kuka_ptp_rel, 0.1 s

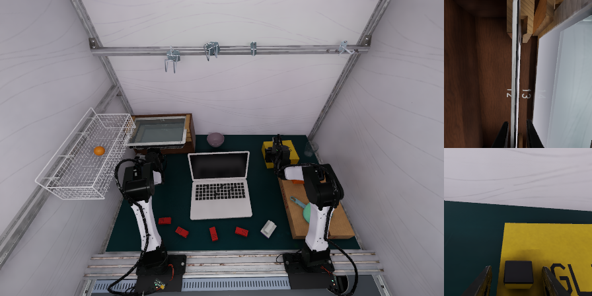R joints 7 119 64 32 4 2, 556 -238 88, 92 6 -39, 6 -100 1, 49. L joints 11 130 65 63 -4 -93, 576 439 117, 96 27 -3, 3 2 100, 19. Camera -134 52 890, 66 0 -75, -1 -100 0

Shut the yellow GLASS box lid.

R: PTP_REL {A1 -0.02, A2 -0.42, A3 -0.34, A4 -0.61, A5 -0.10, A6 0.28}
R: GRIP(50.0)
L: PTP_REL {A1 -0.01, A2 0.21, A3 -0.09, A4 0.29, A5 0.02, A6 0.02}
L: GRIP(28.4)
